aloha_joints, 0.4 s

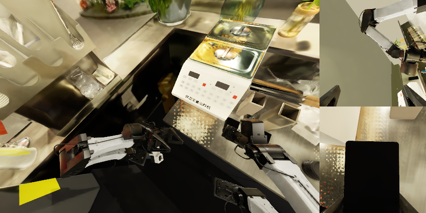R joints 18 70 43 -34 4 28, 282 -232 106, 48 8 -87, -16 -97 -18, 70. L joints -41 69 17 85 56 95, 106 32 312, -20 -93 31, 50 -36 -79, 94. Camera 62 4 734, 39 28 -88, 31 -94 -16
[-0.715, 1.197, 0.291, 1.491, 0.984, 1.663, 0.99, 0.306, 1.225, 0.748, -0.592, 0.069, 0.492, 0.74]

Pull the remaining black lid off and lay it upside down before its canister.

[-0.715, 1.197, 0.291, 1.491, 0.984, 1.663, 1.00, 0.226, 1.421, 0.752, -0.440, 0.192, 0.463, 0.31]
